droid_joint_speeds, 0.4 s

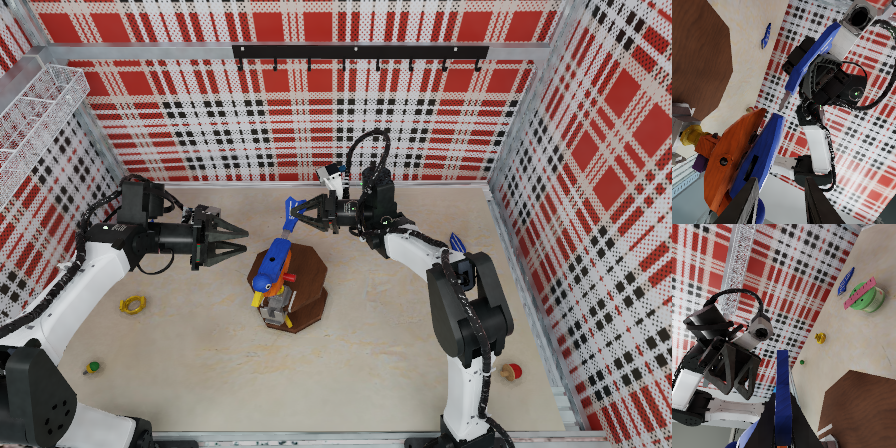R joints 20 113 80 23 -66 61, 418 13 256, 7 99 -7, 34 -9 -94, 7. L joints -7 85 72 -34 67 -64, 326 112 279, 16 -94 -28, 36 -21 91, 32. Camera -124 -61 876, 64 -1 -77, -1 -100 1

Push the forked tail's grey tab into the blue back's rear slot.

[0.01, -0.03, -0.04, 0.00, 0.01, 0.00, 1.00, 0.00, 0.00, 0.00, 0.00, 0.00, 0.00, 0.65]
